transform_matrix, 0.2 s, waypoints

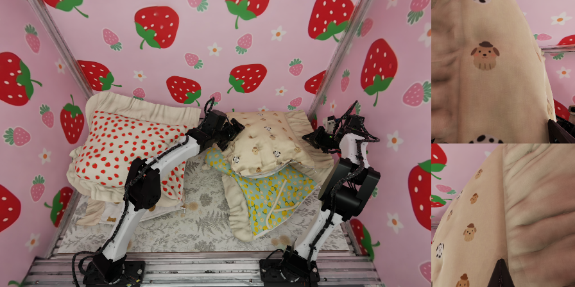R 467 -438 186, 66 48 -58, -17 -65 -74, 0. L 496 -142 177, 53 -65 -54, 17 -55 82, 94. Camera -123 -48 876, 63 0 -78, -1 -100 0
right matrix: 0.734 -0.172 0.657 0.467 -0.584 -0.654 0.481 -0.438 0.346 -0.737 -0.581 0.186; gripper: 0.000
left matrix: 0.831 0.169 0.530 0.496 0.526 -0.548 -0.650 -0.142 0.181 0.819 -0.545 0.177; gripper: 0.094

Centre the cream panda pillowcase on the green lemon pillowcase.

right matrix: 0.646 -0.235 0.726 0.516 -0.729 -0.472 0.496 -0.437 0.227 -0.849 -0.477 0.182
